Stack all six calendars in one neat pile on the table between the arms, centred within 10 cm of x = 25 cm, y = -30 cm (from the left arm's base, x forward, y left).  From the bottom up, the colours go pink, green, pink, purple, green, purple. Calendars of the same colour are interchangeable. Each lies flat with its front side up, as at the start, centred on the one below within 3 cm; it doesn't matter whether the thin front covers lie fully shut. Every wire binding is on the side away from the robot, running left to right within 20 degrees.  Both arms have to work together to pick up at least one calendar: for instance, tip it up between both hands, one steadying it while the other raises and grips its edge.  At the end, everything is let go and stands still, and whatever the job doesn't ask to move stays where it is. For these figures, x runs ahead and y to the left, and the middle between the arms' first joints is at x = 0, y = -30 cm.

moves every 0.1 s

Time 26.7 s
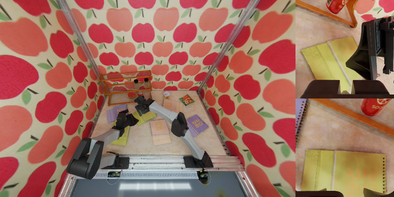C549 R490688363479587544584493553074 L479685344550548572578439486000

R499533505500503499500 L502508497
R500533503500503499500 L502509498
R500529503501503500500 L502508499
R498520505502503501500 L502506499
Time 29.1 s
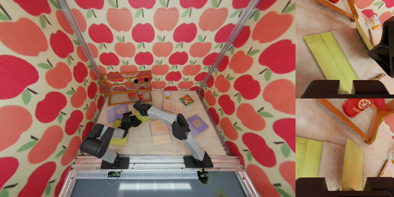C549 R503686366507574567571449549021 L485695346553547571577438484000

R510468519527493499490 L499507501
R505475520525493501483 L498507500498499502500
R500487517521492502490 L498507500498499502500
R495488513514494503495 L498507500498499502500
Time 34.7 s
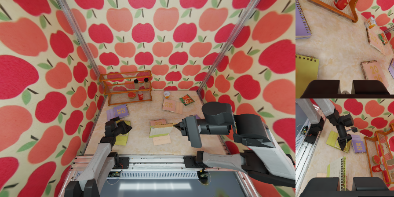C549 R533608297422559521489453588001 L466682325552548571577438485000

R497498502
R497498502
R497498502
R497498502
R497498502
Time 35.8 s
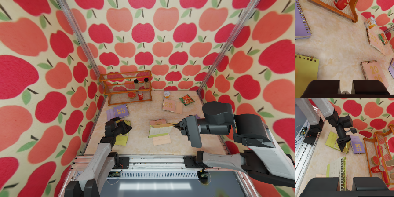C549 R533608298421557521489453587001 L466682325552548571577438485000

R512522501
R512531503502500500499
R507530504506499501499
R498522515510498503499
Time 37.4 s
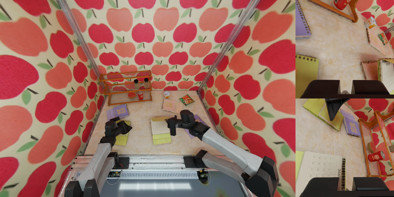C549 R534662332422551536492435575001 L466682325552548571577438485000

R494529502504497503500
R495523502503498502500
R495519502502498502500
R496514501
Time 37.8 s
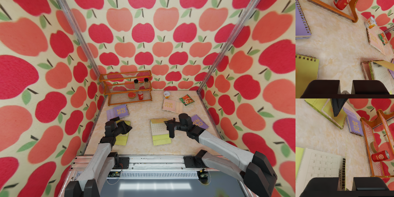C549 R533670332421549537493433574001 L466682325552548571577438485000

R496511500
R497508500
R498508499
R499507498499499499514
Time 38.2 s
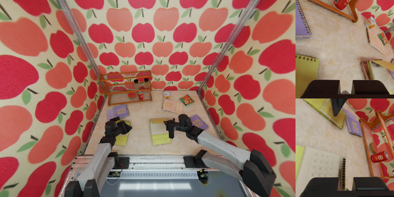C549 R532671333420547537494431572001 L466682325552548571577438485000

R500506497498499499514
R509502493498499499527
R519499488497499498511
R536492479496499497522
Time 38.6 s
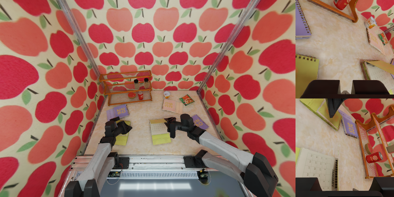C549 R535666334419542540497428569032 L466682325552548571577438485000

R547490469494498496511
R547496465492497494522
R541501463489496494512
R526503483477504495517
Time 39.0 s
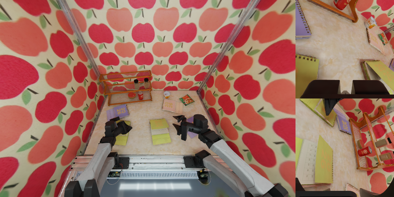C549 R550658330420540545500426567059 L466682325552548571577438485000

R517502503465513497506
R511500521458522500510
R514505531454531501500
R520513536451540501508
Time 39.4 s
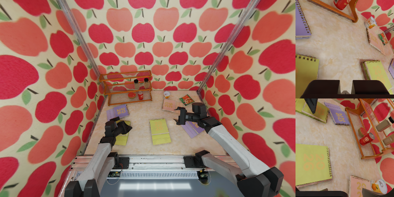C549 R551652341428553544515449585069 L466682325552548571577438485000

R522512540450546502505
R523518546450552503500
R524525547450556503500
R524536545451559502500
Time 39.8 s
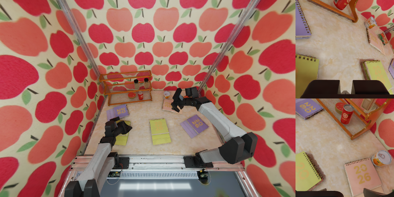C549 R554653363446569549556486582074 L466682325552548571577438485000

R524542544453561502500
R525550539457562501500
R526555534461562500500
R526559525465559498500
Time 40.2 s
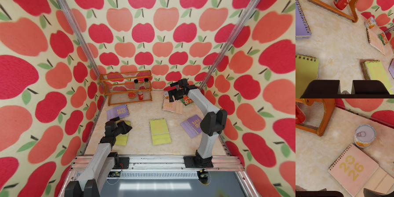C549 R558665385471583547591510540074 L466682325552548571577438485000

R525559519469556497500
R523555510474549496500
R522551504477544496500
R518539495482534496500
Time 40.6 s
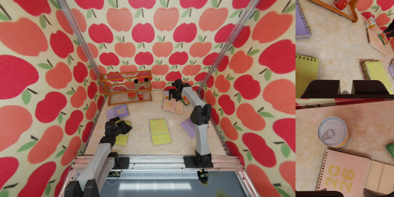C549 R562680396490591539599514494074 L466682325552548571577438485000

R515530491485526496500
R512520485487517496500
R508513486490511497500
R507511485491507497500
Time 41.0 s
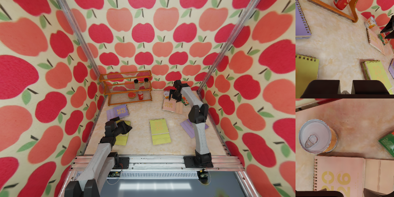C549 R564684397496593536597512479074 L466682325552548571577438485000

R506511484491505497500
R506511484491503497500
R506511484491503497500
R506511484491503497500
R506511484491503497500
R506511485491503497500
R506511485491503497500
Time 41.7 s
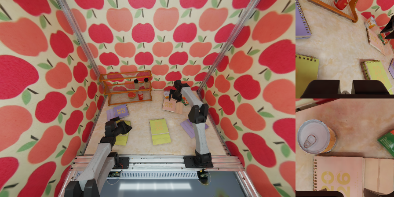C549 R564684397497593536597512477074 L466682325552548571577438485000

R506511485491502497500
R506512485491502497500
R506512485491502497500
R506512485491502497500
R509527483490501497500
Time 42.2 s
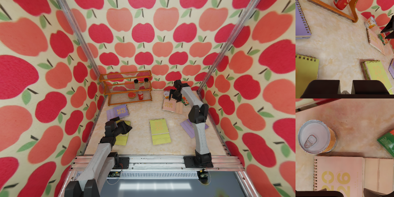C549 R564683396497593536597512477074 L466682325552548571577438485000

R513541481489499497500
R512548481489500497500
R510541485492500498500
R504527494497499499500
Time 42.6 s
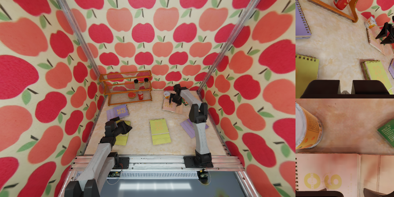C549 R567696393498596528597509476074 L466682325552548571577438485000

R502523496
R501520495
R500522495497500498500
R500522495497500498486
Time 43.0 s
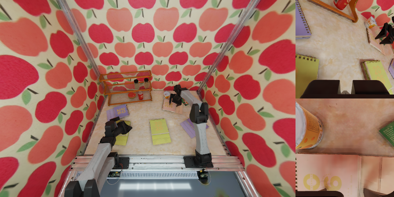C549 R567696393496595530597511477069 L466682325552548571577438485000

R499522495496500498486
R501522494496501497483
R503522492495502497489
R501522492496501500486
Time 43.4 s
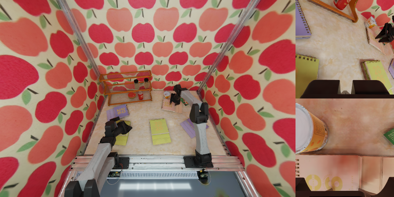C549 R566696395493594533597514478048 L466682325552548571577438485000

R499522489495501503495
R497520488495501507500
R494518489495500510500
R492511489495500510500
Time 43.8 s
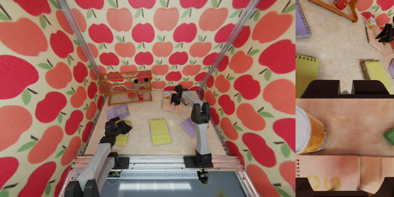C549 R566696395489593535596520478044 L466682325552548571577438485000

R489504490495500509500
R485494491496500511500
R483484491497500513500
R481468492498500515500
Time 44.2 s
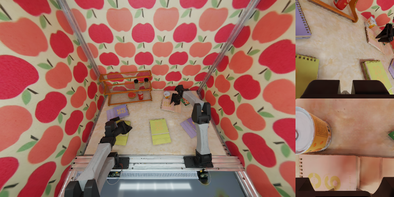C549 R564695395481592535594528479043 L466682325552548571577438485000

R480452492498500517500
R477446495499500517495
R473446495500500518495
R472459492498500517482
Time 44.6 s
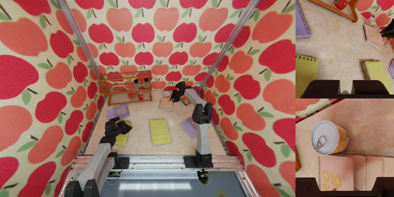C549 R559683398467586539589542481033 L466682325552548571577438485000

R473473488496500516490
R475484488495500515479
R477489489495500514494
R480495491496500513482
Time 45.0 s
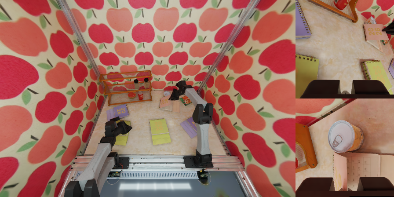C549 R553679399455580540582555482008 L466682325552548571577438485000

R482501491496500511491
R487503489495501507493
R493506486494502502500
R497505482492506499500
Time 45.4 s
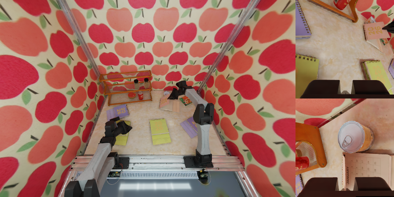C549 R550676400449575542576562483003 L466682325552548571577438485000

R499503479491510497500
R502500477490519495500
R504497477490527494498
R508497479490536494498
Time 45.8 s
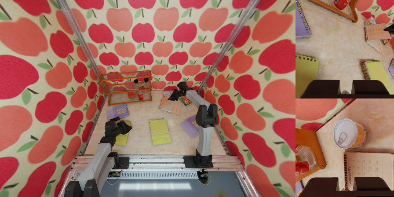C549 R550675396457577548574560470002 L466682325552548571577438485000

R512498484490544495498
R519502488491551496499
R524504491491555496499
R527506491492555497499
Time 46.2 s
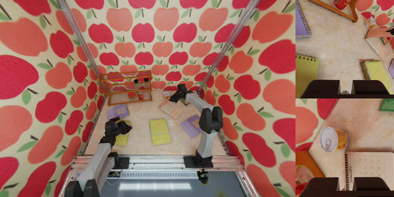C549 R552673394481580557556556439001 L466682325552548571577438485000

R530509491492554497499
R528510489492545497499
R526511487492537497499
R521511484492525497499
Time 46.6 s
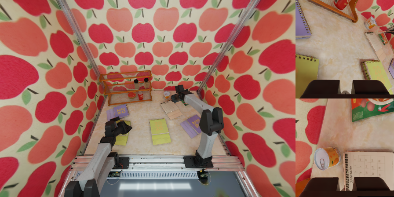C549 R557673397504581559529556422001 L466682325552548571577438485000

R516511482491516497499
R511511481491510497499
R509510480491507497499
R508510480491505497499
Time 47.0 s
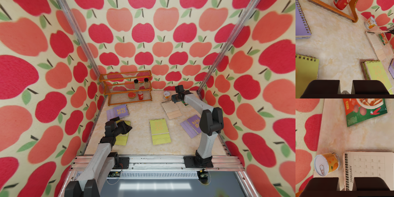C549 R559673397508580559522556420001 L466682325552548571577438485000

R507510480491504497499
R506510480491504497499
R506510480491503497499
R507510480491503497499
R507510480491503497499
R505510480491503497499
R505510480491503497499
R505510480491503497499
R506510480491503497499
R500500500500500500499
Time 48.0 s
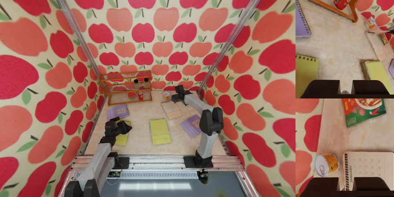C549 R559674397509581559521556420001 L466682325552548571577438485000

hold
hold
R498501497
R498501497
R498507500497499500514
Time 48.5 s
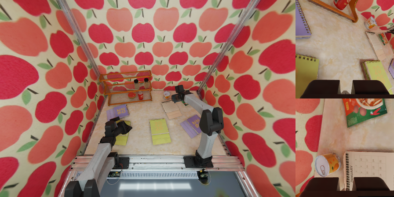C549 R559673397509580559521557420001 L466682325552548571577438485000

R498513502496498500512
R497512502494493507512
R497512501491488515500
R498511500488478528500
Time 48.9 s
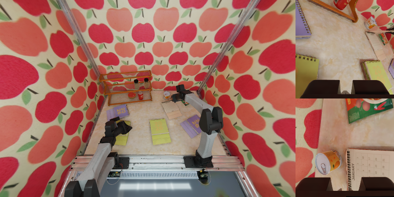C549 R559673399498582558521557420013 L466682325552548571577438485000

R498510497485471538500
R494511492483465544500
R486511484482462547500
R478510477484465541494
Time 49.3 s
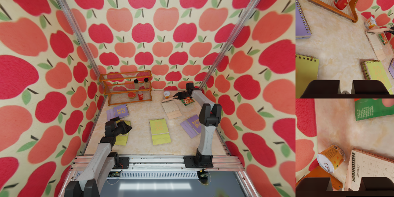C549 R564675405455577545519557420011 L466682325552548571577438485000

R477506473485471534494
R478502472488479523492
R482498477492487516500
R488494480493492510500
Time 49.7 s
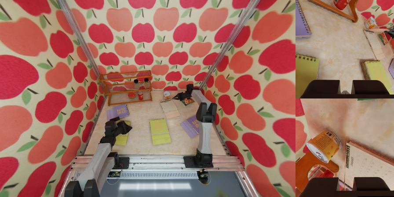C549 R561676401434569530522556420001 L466682325552548571577438485000

R491491483495495507500
R493477484497496506499
R495463485499497506499
R495443483502497506499
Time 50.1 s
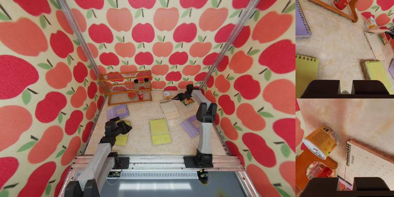C549 R560674399432568527522554419001 L466682325552548571577438485000

R496424483506498506499
R498408480510498507499
R500403475511499507499
R502410468510499507499
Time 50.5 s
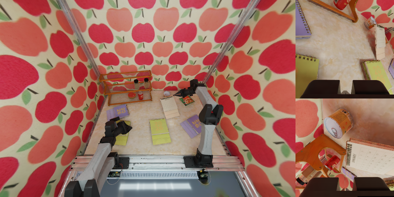C549 R560653395430563533521562425001 L466682325552548571577438485000

R504421462509500507499
R504435456507500506499
R504447452505500506499
R503450455504499506499
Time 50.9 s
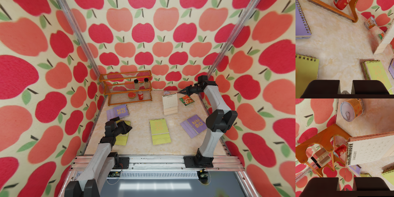C549 R562635385429559539519569430001 L466682325552548571577438485000

R502450458503499506499
R499447460502498505499
R496446459500498505499
R485446450498497504499
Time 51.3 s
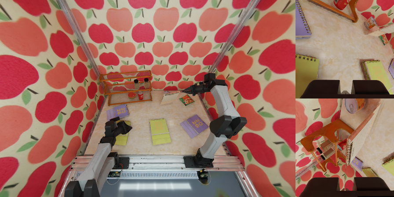C549 R563621375429557543517572432001 L466682325552548571577438485000

R476445440497496504499
R463452413494496503499
R452460394491496502499
R444473375486496501499
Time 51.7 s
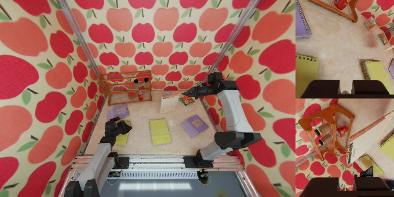C549 R555609355428557540519572433001 L466682325552548571577438485000

R443482370482498500499
R449490381480500499499
R456495395478503497499
R469500424479506496499
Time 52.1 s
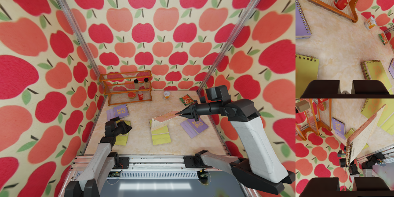C549 R534600307425562524529563428001 L466682325552548571577438485000

R478504448481508495499
R490507478485511495499
R495508494489511496499
R500506502493509497499
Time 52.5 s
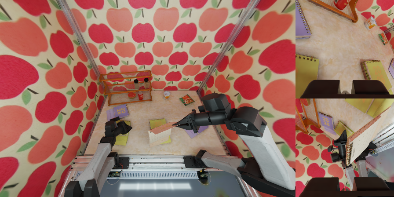C549 R529601297428567519528553420001 L466682325552548571577438485000

R502504503495506498499
R502502500497503499499
R501501498497502500499
R501501497
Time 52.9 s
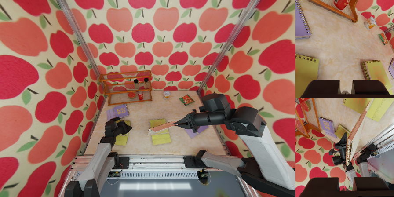C549 R530602298430568521526552418001 L466682325552548571577438485000

R501501497
R501500497
R501500497
R501500497
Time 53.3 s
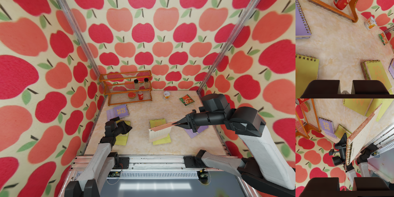C549 R530602298430568521525551418001 L466682325552548571577438485000

R501500496
R501500496
R501500497
R501500496
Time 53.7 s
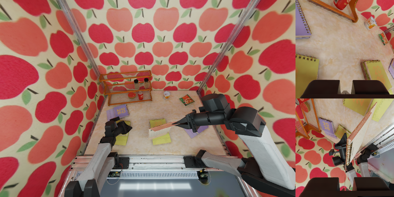C549 R530602298430568521525551418001 L466682325552548571577438485000

R501500496
R501500496
R501499496
R501499496
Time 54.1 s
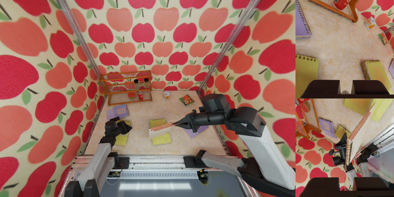C549 R530602298430568521525551418001 L466682325552548571577438485000

R501499497
R501500497
R501500497
R501500496
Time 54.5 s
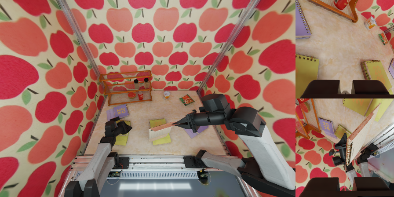C549 R530602298430568521525551418001 L466682325552548571577438485000

R501500497
R501500497
R500500497
R500500497
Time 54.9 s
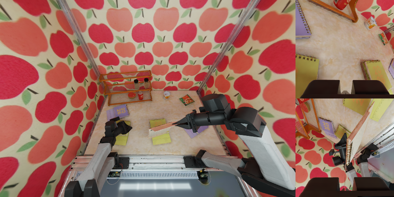C549 R530602298430568521525551418001 L466682325552548571577438485000

R500500497
R500500497
R500500497
R501500497
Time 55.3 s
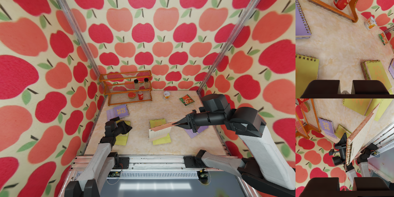C549 R530602298430568521525551417001 L466682325552548571577438485000

R501500497
R501500498
R501499498
R500499498
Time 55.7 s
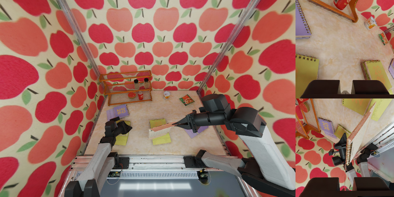C549 R530602297430568521525550417001 L466682325552548571577438485000

R500499498
hold
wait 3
R515513505
R529526512
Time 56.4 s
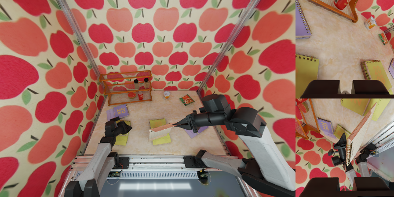C549 R532604299430569521523549416001 L466682325552548571577438485000

R526536513502501500499
R511535507505498501499
R495526509509496503499
R490517524513500505499
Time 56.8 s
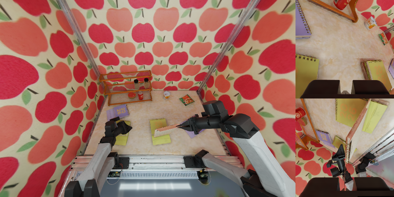C549 R538617302433570525520549415001 L466682325552548571577438485000

R488514541515504505499
R488520552513507503499
R489530560511508502499
R491538564509509501499
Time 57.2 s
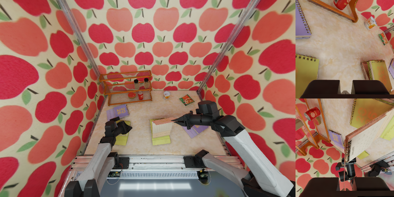C549 R534622314430562536514561422001 L466682325552548571577438485000

R493551563507509500499
R494560557505508499499
R496563546505506499499
R497560540506504500499
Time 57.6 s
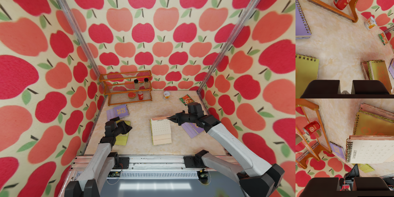C549 R532643327433563540510560421001 L466682325552548571577438485000

R499551529508503501499
R500544522509502501499
R500535516509502501499
R500530515508502501499
